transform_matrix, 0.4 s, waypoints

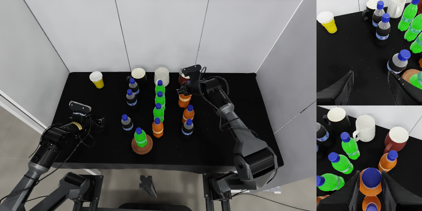R 382 -162 251, 62 24 -75, 35 -94 -1, 29. L 236 229 224, 68 -22 -70, -31 -95 0, 51. Camera -126 -47 912, 52 2 -85, 0 -100 -2
right matrix: 0.701 0.352 0.620 0.382 0.258 -0.936 0.240 -0.162 0.665 -0.008 -0.747 0.251; gripper: 0.029
left matrix: 0.669 -0.308 0.677 0.236 -0.216 -0.951 -0.220 0.229 0.711 0.001 -0.703 0.224; gripper: 0.051

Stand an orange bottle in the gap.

right matrix: 0.694 0.286 0.661 0.394 0.204 -0.958 0.200 -0.186 0.690 -0.004 -0.724 0.171; gripper: 0.012
left matrix: 0.676 -0.305 0.671 0.235 -0.222 -0.952 -0.210 0.229 0.703 -0.007 -0.711 0.224; gripper: 0.052
